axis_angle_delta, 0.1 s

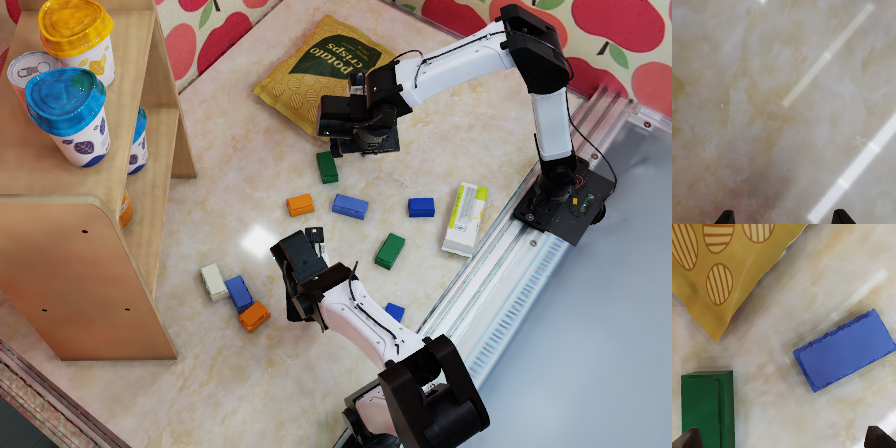R 345 -124 70, 38 -27 -89, -68 -73 -7, 83. L 206 187 60, 27 -32 -91, -77 -64 0, 51. Camera -135 607 1170, 31 -43 -85, -80 -59 1

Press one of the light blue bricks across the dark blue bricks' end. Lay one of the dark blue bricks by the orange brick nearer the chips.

right position: -2.8 2.4 -0.8; rotation: 0.32 0.63 -0.71 15.6; gripper: 8.3
left position: -3.8 -1.5 0.1; rotation: 0.58 0.43 -0.69 12.9; gripper: 5.1
